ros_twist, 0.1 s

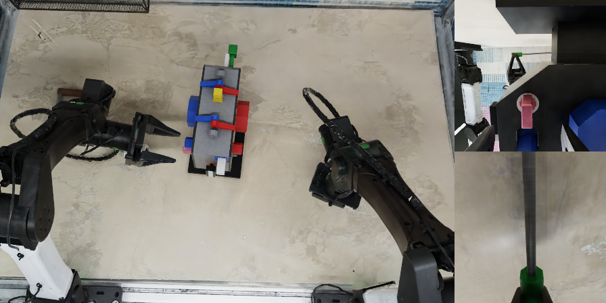R 238 -233 57, -4 2 -100, -35 -94 0, 15. L 322 110 114, -9 -96 -26, 100 -9 1, 53. Camera 33 -11 1002, 30 0 -95, 3 -100 1

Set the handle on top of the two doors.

right_twist: {linear: {x: 0.021, y: 0.000, z: -0.041}, angular: {x: 0.01, y: -0.02, z: -0.08}}
right_gripper: {position: 0.000}
left_twist: {linear: {x: 0.000, y: 0.000, z: 0.000}, angular: {x: 0.00, y: 0.00, z: 0.00}}
left_gripper: {position: 0.053}
